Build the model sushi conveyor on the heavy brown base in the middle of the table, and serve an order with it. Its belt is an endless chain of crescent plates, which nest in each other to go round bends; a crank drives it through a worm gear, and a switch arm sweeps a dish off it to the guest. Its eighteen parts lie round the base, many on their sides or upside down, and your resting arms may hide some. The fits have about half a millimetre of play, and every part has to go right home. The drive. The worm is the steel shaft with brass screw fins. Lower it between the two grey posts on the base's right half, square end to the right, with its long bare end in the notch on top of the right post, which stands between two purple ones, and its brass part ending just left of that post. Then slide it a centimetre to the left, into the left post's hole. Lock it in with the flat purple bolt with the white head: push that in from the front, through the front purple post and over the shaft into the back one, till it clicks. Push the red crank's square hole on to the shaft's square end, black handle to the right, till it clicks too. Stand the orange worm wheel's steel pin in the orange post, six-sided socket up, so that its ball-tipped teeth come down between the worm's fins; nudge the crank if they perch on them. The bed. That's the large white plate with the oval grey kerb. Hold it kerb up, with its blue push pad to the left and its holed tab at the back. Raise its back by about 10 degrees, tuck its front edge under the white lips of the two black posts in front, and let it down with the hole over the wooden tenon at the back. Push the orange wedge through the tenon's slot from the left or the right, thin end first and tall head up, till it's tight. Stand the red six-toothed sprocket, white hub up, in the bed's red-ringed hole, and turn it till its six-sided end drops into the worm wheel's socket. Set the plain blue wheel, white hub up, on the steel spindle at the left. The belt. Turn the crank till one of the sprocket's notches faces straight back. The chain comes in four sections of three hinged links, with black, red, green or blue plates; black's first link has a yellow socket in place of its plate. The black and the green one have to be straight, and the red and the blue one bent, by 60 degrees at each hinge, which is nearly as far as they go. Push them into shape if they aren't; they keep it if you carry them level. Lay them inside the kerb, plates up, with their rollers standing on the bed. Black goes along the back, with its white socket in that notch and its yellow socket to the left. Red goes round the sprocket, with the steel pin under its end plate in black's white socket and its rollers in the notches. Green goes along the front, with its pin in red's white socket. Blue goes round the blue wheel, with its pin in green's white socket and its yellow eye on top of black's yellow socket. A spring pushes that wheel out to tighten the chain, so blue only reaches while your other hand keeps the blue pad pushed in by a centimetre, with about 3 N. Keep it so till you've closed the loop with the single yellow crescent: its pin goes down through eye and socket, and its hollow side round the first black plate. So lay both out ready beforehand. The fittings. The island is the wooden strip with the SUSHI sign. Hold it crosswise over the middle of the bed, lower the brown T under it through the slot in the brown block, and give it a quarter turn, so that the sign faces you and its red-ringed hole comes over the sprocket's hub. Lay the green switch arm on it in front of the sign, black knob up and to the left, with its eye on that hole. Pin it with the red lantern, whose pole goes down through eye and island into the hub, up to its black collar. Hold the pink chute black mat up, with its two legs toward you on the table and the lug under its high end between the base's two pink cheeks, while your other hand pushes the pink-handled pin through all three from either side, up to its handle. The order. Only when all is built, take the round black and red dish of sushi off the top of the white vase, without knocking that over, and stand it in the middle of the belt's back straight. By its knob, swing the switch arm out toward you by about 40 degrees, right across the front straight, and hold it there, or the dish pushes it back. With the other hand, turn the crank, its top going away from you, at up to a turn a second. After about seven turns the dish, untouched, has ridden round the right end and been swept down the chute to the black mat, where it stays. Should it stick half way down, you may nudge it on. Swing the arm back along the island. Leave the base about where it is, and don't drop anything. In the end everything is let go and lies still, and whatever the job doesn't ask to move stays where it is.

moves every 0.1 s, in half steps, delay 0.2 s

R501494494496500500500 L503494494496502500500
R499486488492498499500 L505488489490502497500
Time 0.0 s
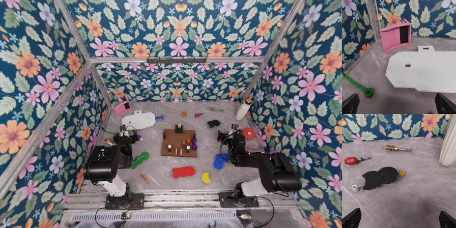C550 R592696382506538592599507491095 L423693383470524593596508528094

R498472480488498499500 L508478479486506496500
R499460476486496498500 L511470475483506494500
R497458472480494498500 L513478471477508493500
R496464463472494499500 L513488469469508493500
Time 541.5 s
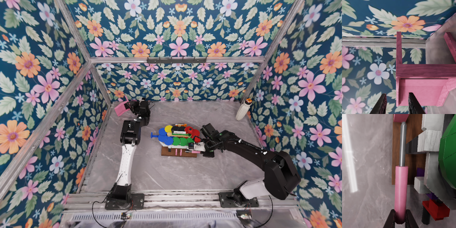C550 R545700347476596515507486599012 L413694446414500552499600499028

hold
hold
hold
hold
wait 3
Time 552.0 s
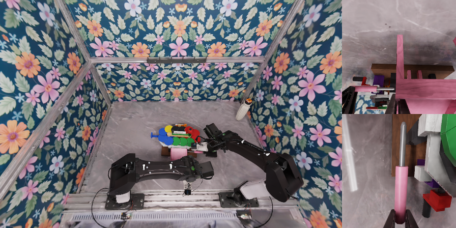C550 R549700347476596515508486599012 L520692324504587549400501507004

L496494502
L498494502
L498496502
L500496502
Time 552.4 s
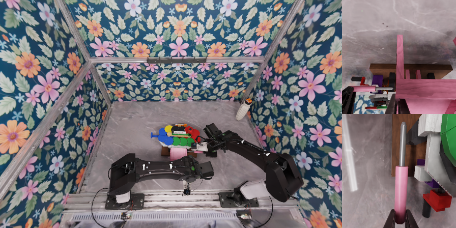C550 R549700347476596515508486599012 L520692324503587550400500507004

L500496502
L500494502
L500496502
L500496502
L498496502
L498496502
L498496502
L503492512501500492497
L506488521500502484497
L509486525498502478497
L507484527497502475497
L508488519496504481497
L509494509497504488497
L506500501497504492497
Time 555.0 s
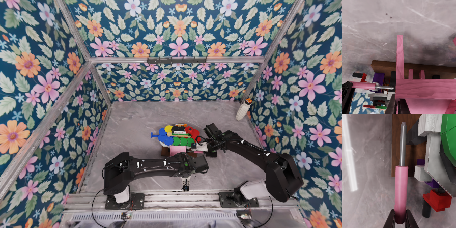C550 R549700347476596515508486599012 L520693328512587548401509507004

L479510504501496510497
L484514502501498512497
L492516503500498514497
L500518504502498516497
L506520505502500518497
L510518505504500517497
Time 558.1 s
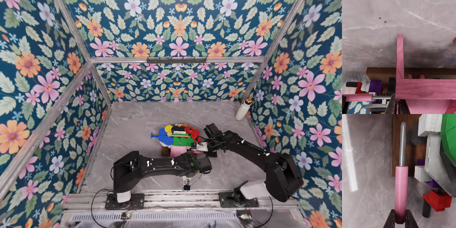C550 R549700347476596515508486599012 L520698329504587548400500507004

hold
hold
hold
R488500501
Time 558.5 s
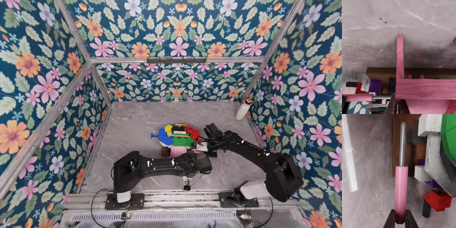C550 R549700347476596515508486599012 L521698329503587548400500506004

R476500501
R467498504
R461498510
R462498516
R466496518
R476496518504504500500
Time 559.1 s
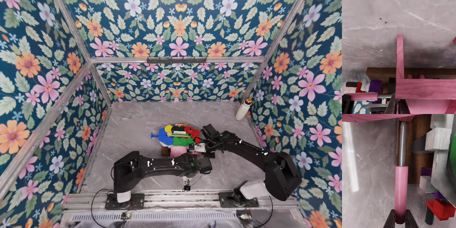C550 R544700346475596513506488599012 L521698329503587548400500506004

R486496519504504500500
R490496517504504500500
R492496515
R492496515
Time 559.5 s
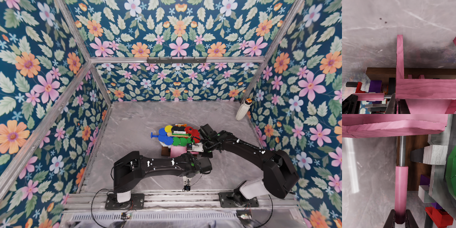C550 R543700346475596513506488599012 L521698329503587548400500506004

R492496515
R492496515
R492496515
R493498513
R495500510
R498500504
hold
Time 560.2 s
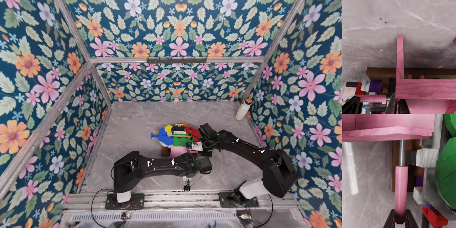C550 R542700348475596515508487599012 L520698329503587548400500506004

hold
R494500501
R490500501502500498500
R486500500
R486502502
R485500504
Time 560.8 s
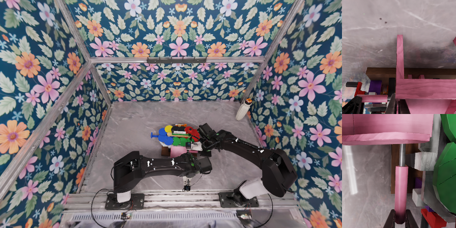C550 R541700347475596515507486599012 L520698329503587548400500506004

R484500502
R488500501
R494502501
hold
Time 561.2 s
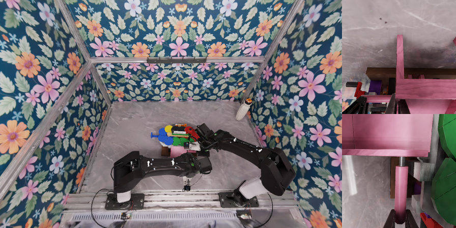C550 R538699348476596516508485599012 L520698329503587548400500506004

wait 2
R492496503500498502500
R483492504501498506500
R475488505503496508500
R471484507505496513500
R465480508504494515500
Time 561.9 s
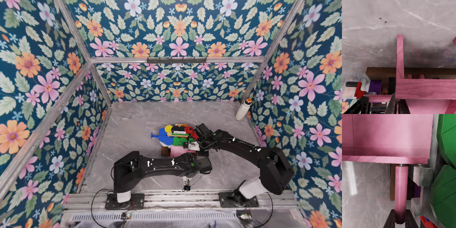C550 R538699348476596516508486599012 L520697329503587549400500506004

R461476510506494517500
R461476510506494517500
R465478510506494517500
R471484507503496512500
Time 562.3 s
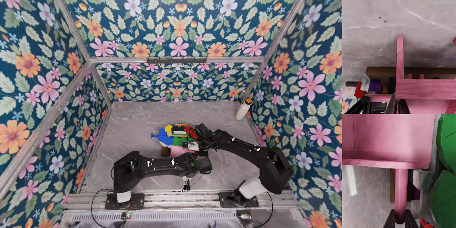C550 R537699348475596516507485599012 L520697329503587549400500506004

R477490506501498508500
R477488506501498508500
R479488504501498508500
R483488504501498508500
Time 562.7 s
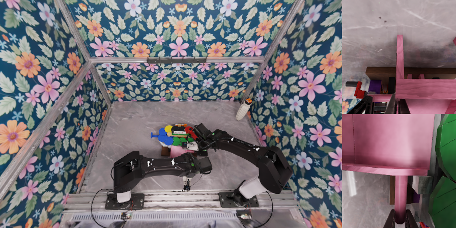C550 R536700348475596516507486599012 L520697329503587549400500506004

R484488502501500508500
R486488502501500508500
R486488502501498508500
R485488504503498508500
R485488504503498508500
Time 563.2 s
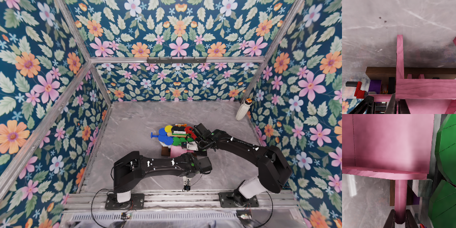C550 R535700348475596516507486599012 L520697329503587549400500506004

R485488504503498508500
R485488504503498508500
R486488502503498508500
R486488502501498508500
R486490502501498508500
R475488503501498508500
R465488504501498508500
R453488505503498510500
R449486507503498512500
R449482509504498517500 L500502498502500500497
R445478510506494521500 L500504498506500501497
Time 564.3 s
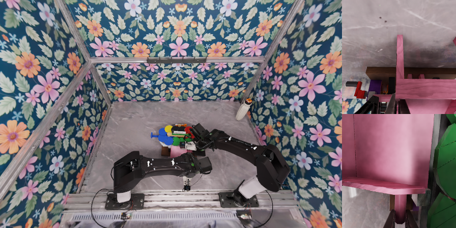C550 R532699348474595516507486599012 L520697329503587549400500506004

R449476509506496515500 L500504496
R455472509505498507500 L498504496
R453472509505496511500 L498504496
R451472511506494519500 L498504496
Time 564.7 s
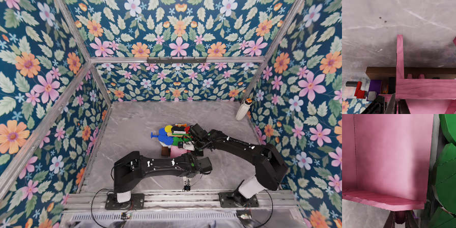C550 R530699349475595516508486599012 L521697329503587549400500506004

R451472511508492523500 L498504496
R451472511508492523500 L498504496
R463480508506494517500 L498504496
R475488505503496512500 L498502498
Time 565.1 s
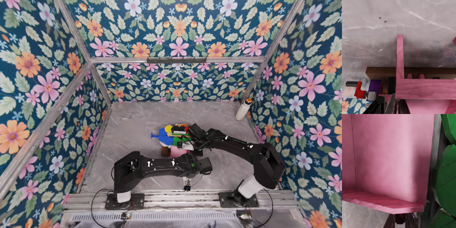C550 R530700348477596515508486599012 L521698329503586550400500506004

R488496503501498506500
R500502500500500500500
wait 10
R500500500
L500500500
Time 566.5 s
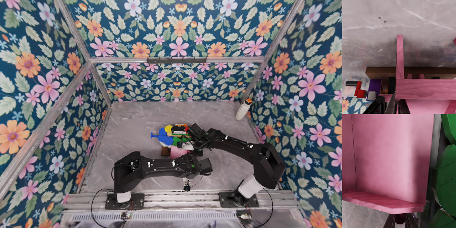C550 R530700348477596515508486599012 L521698329503586551400499506004

R500500500500500500514 L500500500500500500514
R500500500500500500511 L500500500500500500511
R502500498500500500507 L502500500500500500508
R507500507 L499496510
R507500507 L499496512
